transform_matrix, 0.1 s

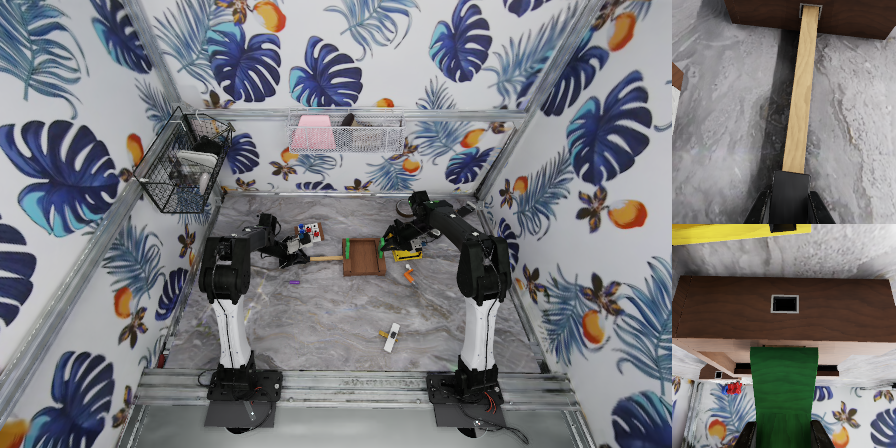R 424 -110 102, 0 68 -73, -100 -2 -2, 30. L 411 176 27, 13 -70 -70, -98 -19 0, 22. Camera -137 54 907, 63 0 -78, 1 -100 0
right matrix: 0.034 -0.999 0.002 0.424 -0.729 -0.023 0.685 -0.110 -0.684 -0.025 -0.729 0.102; gripper: 0.030
left matrix: 0.130 -0.983 0.132 0.411 -0.692 -0.186 -0.697 0.176 0.710 -0.001 -0.704 0.027; gripper: 0.022

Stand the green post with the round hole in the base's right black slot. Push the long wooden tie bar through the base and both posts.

right matrix: 0.067 -0.996 -0.061 0.408 -0.702 -0.091 0.706 -0.084 -0.709 -0.005 -0.705 0.100; gripper: 0.018
left matrix: 0.132 -0.982 0.132 0.410 -0.693 -0.187 -0.697 0.178 0.709 0.001 -0.705 0.026; gripper: 0.009
